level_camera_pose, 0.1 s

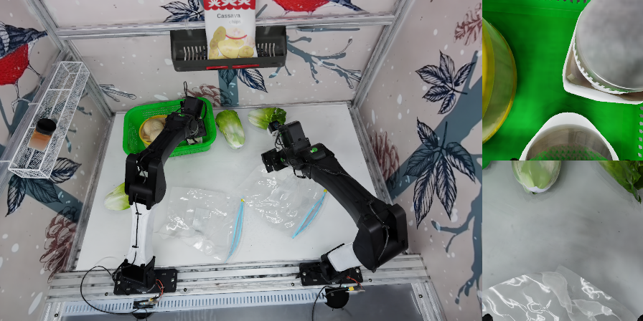R 108 785 505, -27 79 55, 90 0 44, 90. L -217 887 689, -13 85 51, 96 -1 26, 62. Camera 969, -1 85 53, 100 2 0
R527696376473579555590500544090 L446722422487585551596499526062

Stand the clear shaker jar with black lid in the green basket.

R527696376473579555590500544092 L445722422486585551596499528021
